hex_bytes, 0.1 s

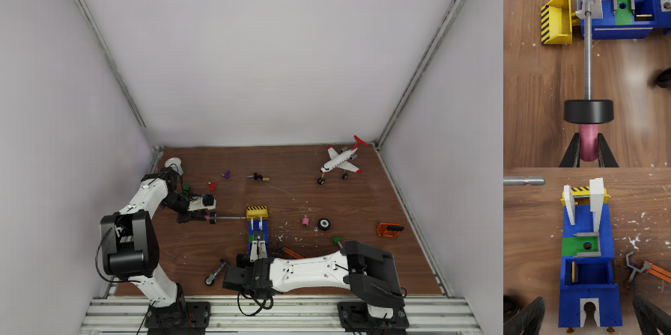R -8 807 273, -1 73 69, 100 3 -1, 92. L -208 774 408, 56 83 0, -1 1 -100, 17. Camera 879, -3 77 64, 100 4 0

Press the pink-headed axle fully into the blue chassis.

7DF80681F8008008000008057FC7FE800800800FFF
